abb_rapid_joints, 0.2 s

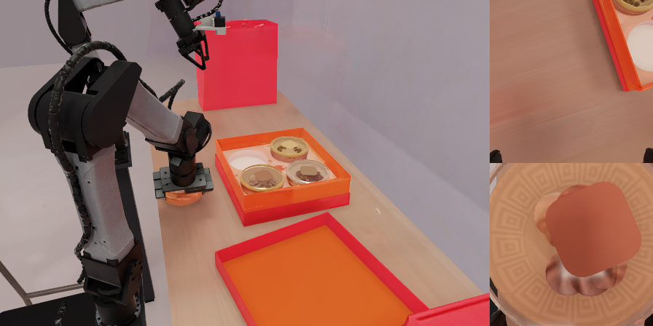R joints 53 91 46 -23 -14 -31, 163 -23 44, 2 44 -90, 100 -5 -1, 92. L joints 1 77 88 -75 10 17, 295 287 280, 44 -16 -89, -32 -95 1, 93. Camera 92 -737 586, 26 80 -54, 95 -30 1
T_ROB_R: MoveAbsJ [53.4,91.0,45.6,-22.6,-14.3,-31.1], vmax, fine, tool0;
T_ROB_R: g_MoveTo 92.2;
T_ROB_L: MoveAbsJ [1.0,77.1,88.3,-75.3,9.8,17.2], vmax, fine, tool0;
T_ROB_L: g_MoveTo 93.1;

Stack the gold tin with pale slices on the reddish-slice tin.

T_ROB_R: MoveAbsJ [50.0,83.7,44.6,-29.6,-15.7,-33.6], vmax, fine, tool0;
T_ROB_R: g_MoveTo 93.2;
T_ROB_L: MoveAbsJ [-2.9,78.5,86.2,-71.4,12.9,21.7], vmax, fine, tool0;
T_ROB_L: g_MoveTo 93.2;
